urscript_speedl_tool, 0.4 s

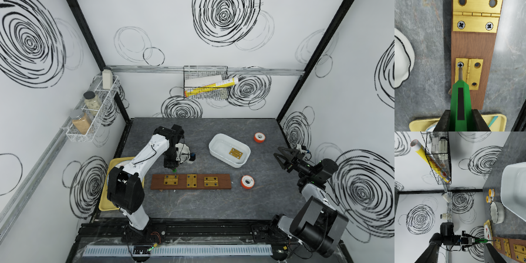R 401 649 421, -71 0 71, -1 100 -1, 49. L -106 745 394, 2 100 -3, 6 -3 -100, 21. Camera 900, 2 77 64, 100 -2 0

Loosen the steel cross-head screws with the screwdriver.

speedl(in_tool([0.000, 0.000, 0.000, 0.00, 0.00, 0.00]), a=5) # right
rq_move(116) # right
speedl(in_tool([-0.005, 0.010, 0.021, 0.09, 0.04, -0.01]), a=5) # left
rq_move(255) # left
